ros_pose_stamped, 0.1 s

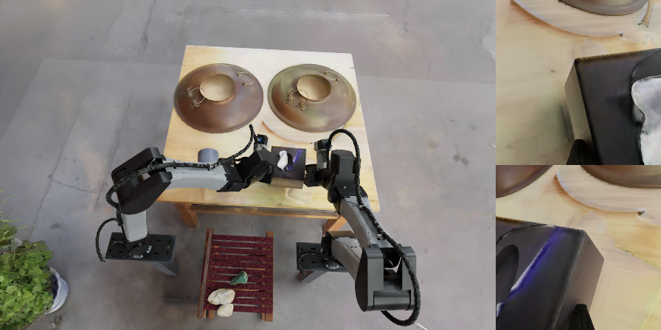R 270 -225 566, 66 37 -66, 25 -93 -27, 0. L 276 -91 558, 61 -41 -68, -31 -91 27, 0. Camera -193 -42 1437, 47 2 -88, 5 -100 1
right_pose: {position: {x: 0.2704, y: -0.2250, z: 0.5661}, orientation: {x: -0.908, y: -0.065, z: -0.375, w: 0.176}}
right_gripper: {position: 0.0000}
left_pose: {position: {x: 0.2756, y: -0.0908, z: 0.5577}, orientation: {x: 0.911, y: -0.100, z: 0.354, w: 0.185}}
left_gripper: {position: 0.0000}

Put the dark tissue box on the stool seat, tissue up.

right_pose: {position: {x: 0.2412, y: -0.1931, z: 0.5738}, orientation: {x: -0.894, y: -0.079, z: -0.377, w: 0.228}}
left_pose: {position: {x: 0.2429, y: -0.1130, z: 0.5906}, orientation: {x: 0.884, y: -0.106, z: 0.371, w: 0.264}}
